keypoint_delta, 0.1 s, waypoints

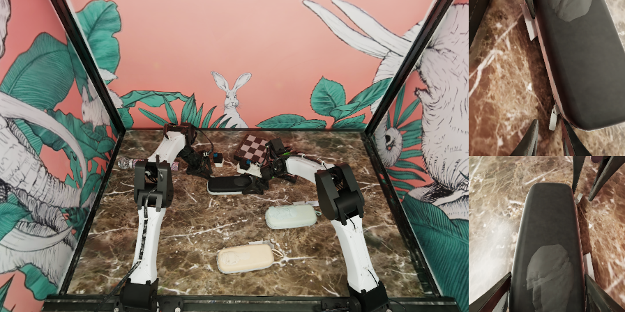R 42 867 564, -78 62 -4, -5 1 100, 76. L -99 870 610, 53 84 -10, -19 0 -98, 26. Camera 895, 0 78 63, 100 0 0

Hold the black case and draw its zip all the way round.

R499499500501502512503502488 L501501497502500507499500492
